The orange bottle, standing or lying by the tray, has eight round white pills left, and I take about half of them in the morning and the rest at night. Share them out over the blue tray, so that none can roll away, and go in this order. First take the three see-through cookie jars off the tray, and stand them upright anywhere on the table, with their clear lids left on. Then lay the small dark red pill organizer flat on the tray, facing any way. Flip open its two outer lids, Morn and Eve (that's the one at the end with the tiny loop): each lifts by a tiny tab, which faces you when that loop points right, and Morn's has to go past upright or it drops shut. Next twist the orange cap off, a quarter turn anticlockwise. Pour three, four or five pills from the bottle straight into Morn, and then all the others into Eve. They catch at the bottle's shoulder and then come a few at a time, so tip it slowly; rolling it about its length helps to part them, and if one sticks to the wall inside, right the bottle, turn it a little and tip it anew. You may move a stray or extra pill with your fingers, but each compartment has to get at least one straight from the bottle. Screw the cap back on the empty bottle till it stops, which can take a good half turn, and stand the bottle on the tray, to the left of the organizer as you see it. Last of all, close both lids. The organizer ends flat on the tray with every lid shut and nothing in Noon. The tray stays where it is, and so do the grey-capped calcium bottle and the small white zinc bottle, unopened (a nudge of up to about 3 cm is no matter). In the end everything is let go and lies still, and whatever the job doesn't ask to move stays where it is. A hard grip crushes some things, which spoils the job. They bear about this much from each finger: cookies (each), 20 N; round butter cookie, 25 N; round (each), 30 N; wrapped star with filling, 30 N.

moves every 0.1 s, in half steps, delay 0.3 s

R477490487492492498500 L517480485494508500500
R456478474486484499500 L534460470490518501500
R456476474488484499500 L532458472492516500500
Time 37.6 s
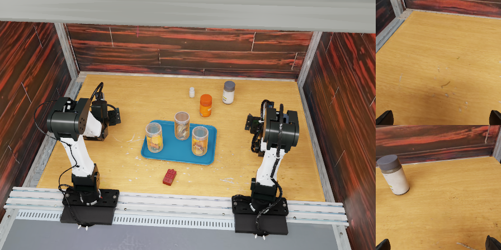C547 R578745493505529595599508492092 L413748504487542590599499515093

R448482469482480497500 L544458467488522503500
R442504463470478498500 L550474459478526505500
R434500460468476498500 L555464455476528505500
R430484460472474496500 L559450452478532505500
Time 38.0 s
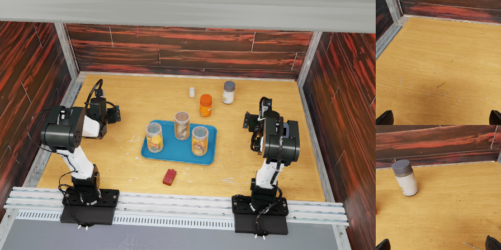C547 R574739490501530595600507497092 L415741500491542590599499511093

R431488458470472496500 L561458448476532505500
R435498456468474496500 L557472447474532506500
R433500452466474494500 L561480440472532508500
R427498448465472492500 L562478436472534508500
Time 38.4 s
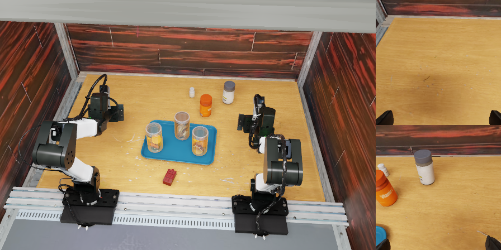C547 R564736485491539592600506507092 L423733495502548588600500497093

R439496453469476492500 L555480443476530507500
R441498451471476490500 L555484441476532507500
R439502447471474488500 L558492436474534508500
R447502453477478487500 L551494445478528507500
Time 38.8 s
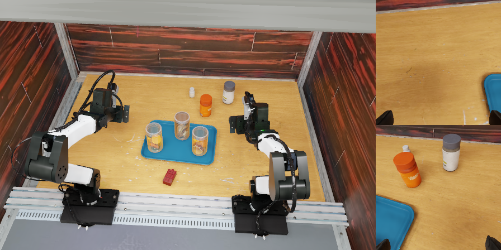C547 R552734478479552583598505522092 L433728487514557581598502481093

R447498453479478485500 L555498443480530507500
R447500453479478483500 L557504441482532507500
R454496461483482485500 L549502449484528505500
R452500461483480485500 L551504449486528505500
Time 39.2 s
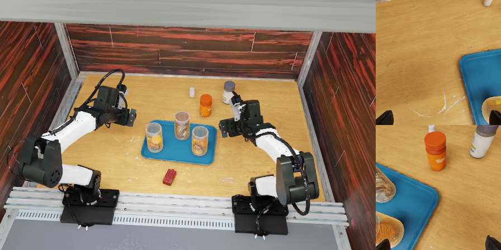C547 R542735471470563572594505535092 L442727479524566571594502466093

R456508461481482483500 L551506451486528505500
R456508463483482485500 L551506453488528505500
R462504468485484487500 L544508459488524505500
R470502474487490489500 L538508468490520505500
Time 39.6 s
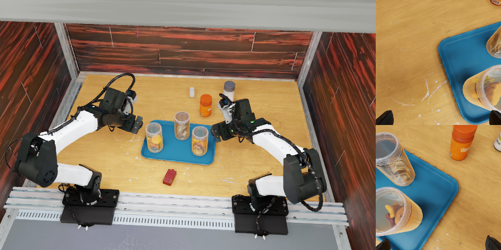C547 R534735465466570563589502545092 L449729472531572562589501454093

R473500478489492491500 L534506472490516503500
R477498481492494492500 L529502478492514502500
R485496489494496494500 L521498487496510500500
R488494493496498494500 L519496489496508500500
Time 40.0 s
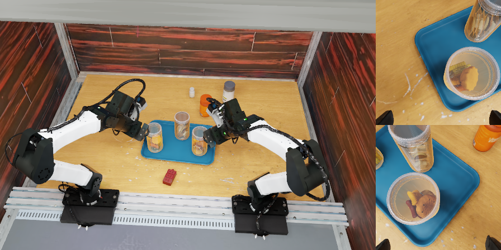C547 R526738458464578552583500556092 L457732464536578551581500442093

R488492495496498496500 L519496489496508500500
R486492493496496496500 L519498487496508500500
R486492493496496496500 L519496489496508498500
R485492491496496496500 L519496489498508498500
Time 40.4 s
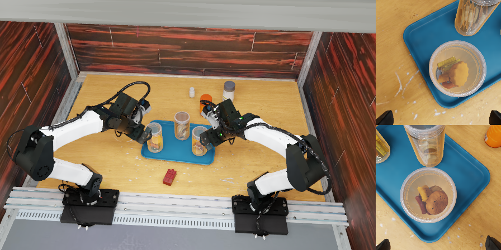C547 R523739456465580548580499560092 L459734461538580547578500438093

R488492493 L518496491498506498500
R494490496 L514494493
R498490500 L510494497
R500488502 L506492500
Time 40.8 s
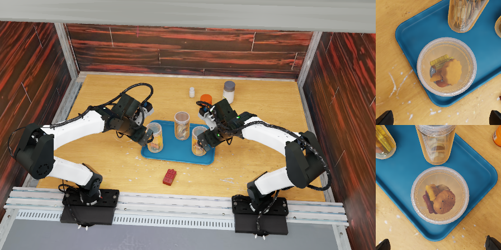C547 R521739454465582545578499562092 L461735459539581545576500435093

R498488502 L506492500
R498488502 L506492500
R498490502 L506492500
L506494500
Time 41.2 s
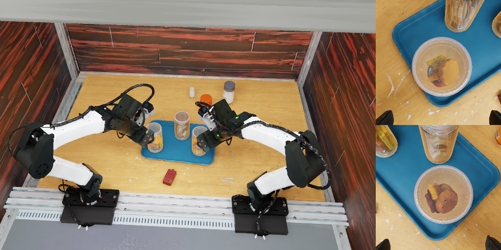C547 R520740454465582544578499563092 L462735459539581544575500434093

L504496500
hold
hold
hold
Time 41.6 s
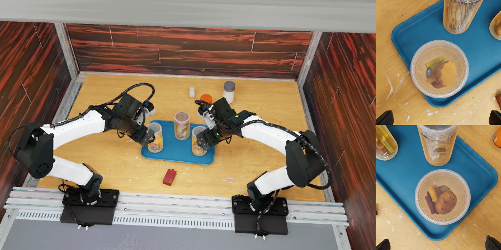C547 R520738454465582545578499562092 L463734459540581544575499434093

hold
R491522519 L511522515
R482544535 L522546531
R482544537 L524546533
R478554539 L528554536
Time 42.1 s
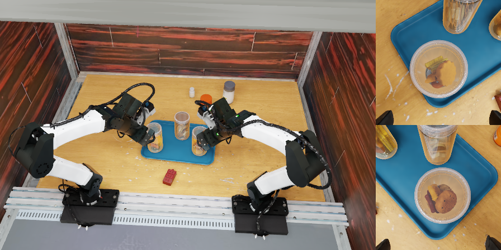C547 R520739454466583545579499562092 L463734459540581543575499434093

R476558541504498504500 L530558540506500496500
R482550533 L524548535506500496500
R486544527 L518542529506500496500
R487532523506498504500 L517528525508500496500
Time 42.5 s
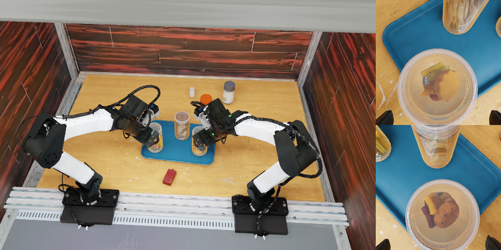C547 R517745459467584543579499562092 L466742463539582541575498434093

R487532521506498504500 L515530523506500496500
R491538517 L511534519
R496528508 L505524514
R500518504 L500516508
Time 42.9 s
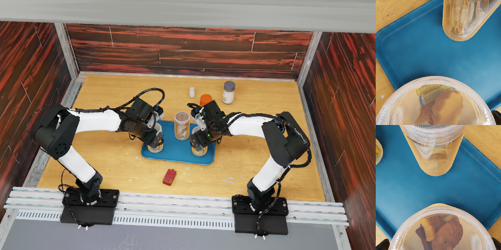C547 R514751463467584544579499561092 L470748467539582542575498434093

R502512500502498502495 L496510502504500498495
R506512498502498500495 L494512500502500500495
R506514494500498500492 L492512498502500500492
R508516494500498500492 L492512498500500502492
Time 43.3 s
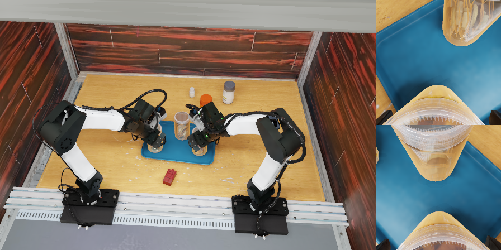C547 R512754465466583545579499561092 L472750469540581542575498434092

R506512494500498500492 L494510498500500502492
R504504500500498500492 L496504502502500500492
R500498502502498500492 L496504502502500500492
R500498502500498500492 L496504500500500502492
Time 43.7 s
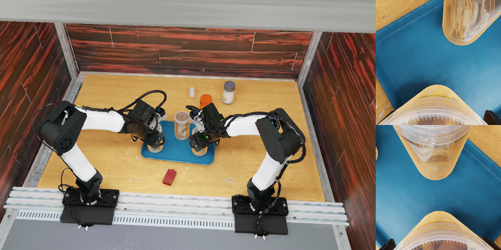C547 R513755465466583545579499562081 L472751469540581543575498434081

R498498500500498500492 L498500502500500500492
R498498500500500502492 L500498502500500500492
R498498500498500502492 L500498500500500500492
R498498500500500502492 L502498500500502500492
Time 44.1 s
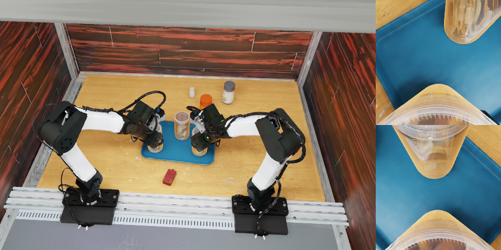C547 R513756465466583545578498562070 L471752469540581543575498434070

R498498500500500500495 L502498500500502500492
R498500500500500500495 L502498500500502500495
R498500500500500500506 L502498500500500500506
R498468500 L502468500
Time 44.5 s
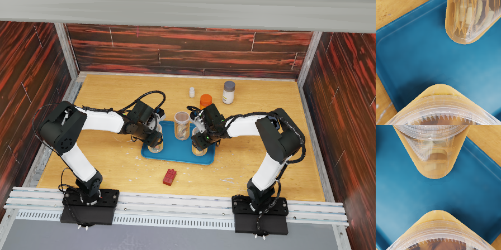C547 R513756465466583545578498562065 L471752469540581543575498434064

R500438500 L502436500
R500410500 L502408500
R498388502 L504388502
R500416500 L500420498
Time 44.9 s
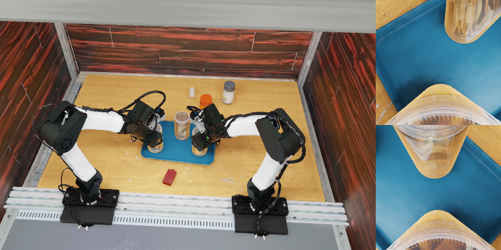C547 R513755465467583544578498562065 L471751469539582542575498434064

R504456494 L493460490
R507490490 L491492486
R508496492 L493494490
R502490498 L498490496
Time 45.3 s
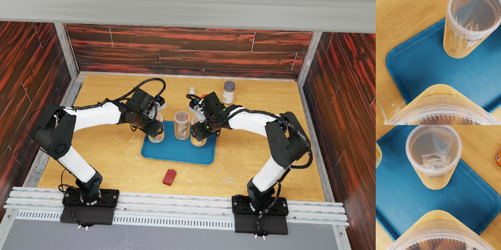C547 R512741466465581546578498562065 L472738470541580544575498434064

R500486500 L500486500
R498486502 L502484502
R496484504 L502484504
R496484504 L504488504
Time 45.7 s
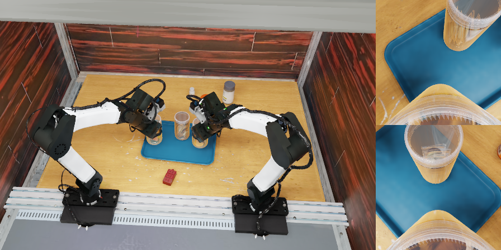C547 R513742464467584544578498562065 L471739469539582542575498434064

R498488504 L504490504
R498494502 L502496504
L500498504
hold
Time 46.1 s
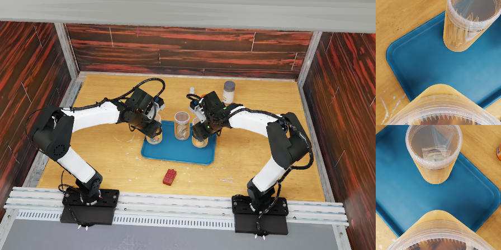C547 R513741465466583544578498562065 L471737469540581542575498434064

hold
R528502498500508500500 L472500502500494500500
R554502497500514500500 L444504503500488500500
R582506491500518500500 L418508501500484500500
R597520482496520498500 L405524494496484504500
R597532474492518494500 L407536485492488506500
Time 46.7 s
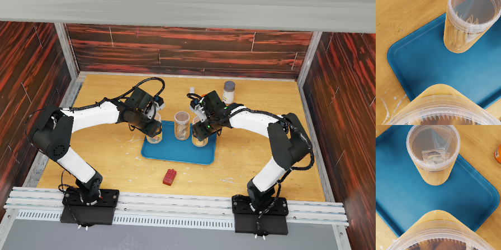C547 R514740465466582546579498561065 L470736469540580544576498435064

R593536473490516495500 L415538483490490507500
R590534471490516495500 L419536483490492505500
R592534471490516497500 L421536483492492504500
R590532471490514497500 L437544482492496504500
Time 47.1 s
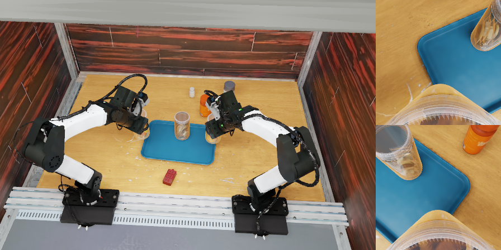C547 R529737466472580553587498550065 L456734472535578551583499445064

R588534471490512497500 L453556481490500505500
R584534469490512497500 L467562482490502503500
R550534471490504499500 L481548485492504500500
R548534471490504499500 L493544490
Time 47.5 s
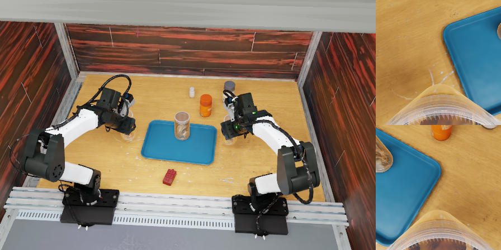C547 R543738465478580556592498539065 L444736472530578554588499452064

R555534473490504501500 L504544496500506498500
R573534474490510501500 L504554496
R573544474490510501500 L502554496
R555552475490504503500 L502546498
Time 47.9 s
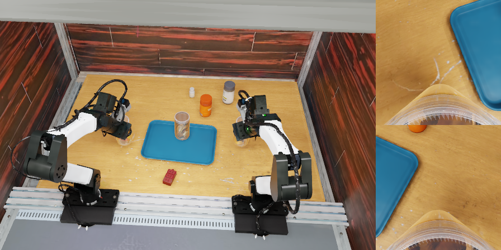C547 R556739463485581557596497529065 L439742470529581552588499453064

R533554476492498502500 L504532500
R511556483494494504500 L504530498
R496558492496492504500 L502532496
R490558497496492504500 L502536492496504500500
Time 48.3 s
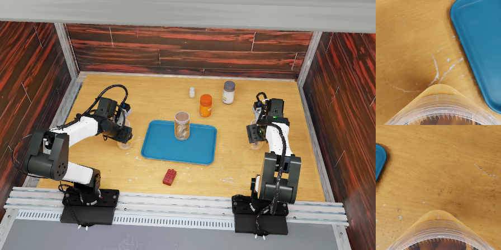C547 R570742461492582557598497518065 L439747470529581552588499453064

R492552496496494504500 L501534490494504500500
R492544498498494504500 L502530492494504500500
R492538498 L502526492496504500500
R492538496 L501526490496504500500
